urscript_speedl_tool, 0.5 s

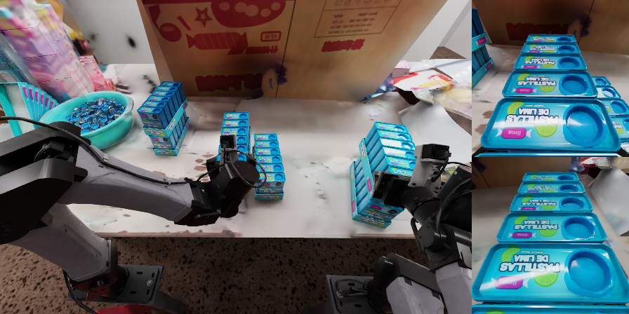R 389 409 291, 24 43 87, 97 0 -26, 81. L -17 423 382, 8 24 97, 100 -7 -7, 81. Camera 564, -2 74 67, 100 3 0

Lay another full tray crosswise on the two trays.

speedl(in_tool([0.038, -0.002, -0.016, 0.00, 0.01, -0.01]), a=5) # right
rq_move(83) # right
speedl(in_tool([0.000, 0.001, 0.000, 0.00, 0.01, -0.01]), a=5) # left
rq_move(82) # left
